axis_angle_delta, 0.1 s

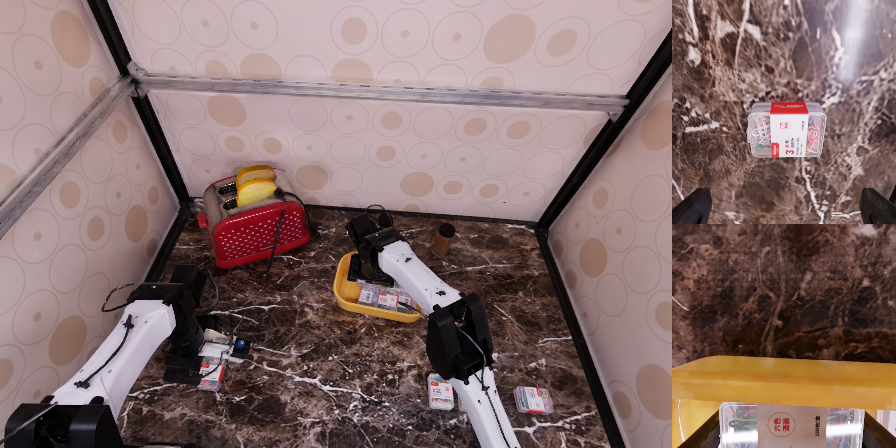R 487 -39 25, 30 -2 -95, -9 -100 0, 68. L 207 320 93, -3 1 -100, -100 0 3, 94. Camera -44 24 859, 65 4 -76, 8 -100 2

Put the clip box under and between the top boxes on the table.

right position: -0.3 -0.3 0.7; rotation: -0.48 0.88 0.00 1.7; gripper: 2.6
left position: 0.0 0.0 0.0; gripper: 9.4
